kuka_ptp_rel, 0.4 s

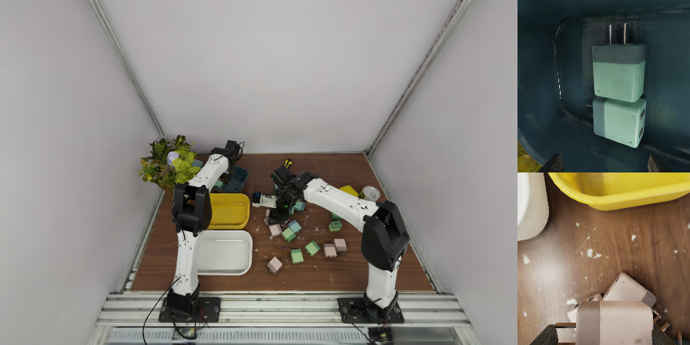R joints 39 114 95 -55 -20 -37, 301 21 99, -4 42 -91, 98 -16 -12, 61. L joints -14 134 120 -62 -27 14, 516 266 80, 30 40 -87, -32 -81 -48, 56. Camera -49 58 799, 64 2 -77, 0 -100 -2

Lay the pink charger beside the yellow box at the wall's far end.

R: PTP_REL {A1 -3.15, A2 -12.41, A3 -12.90, A4 -5.77, A5 15.33, A6 40.49}
R: GRIP(28.4)
L: PTP_REL {A1 -7.87, A2 -3.03, A3 3.27, A4 -7.16, A5 12.94, A6 12.36}
L: GRIP(55.8)
